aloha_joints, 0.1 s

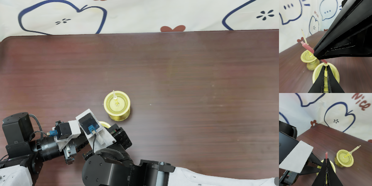R joints 74 77 40 2 39 23, 199 89 164, 78 44 -44, 50 -87 1, 3. L joints 8 70 12 2 77 54, 194 91 103, 26 -95 -19, -96 -27 1, 9. Camera 44 -10 825, 32 -3 -95, -9 -100 0
[0.135, 1.216, 0.210, 0.034, 1.340, 0.940, 0.09, 1.299, 1.351, 0.697, 0.040, 0.684, 0.398, 0.03]

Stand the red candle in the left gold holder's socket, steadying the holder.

[0.135, 1.216, 0.210, 0.034, 1.340, 0.940, 0.02, 1.297, 1.350, 0.689, 0.040, 0.681, 0.398, 0.00]
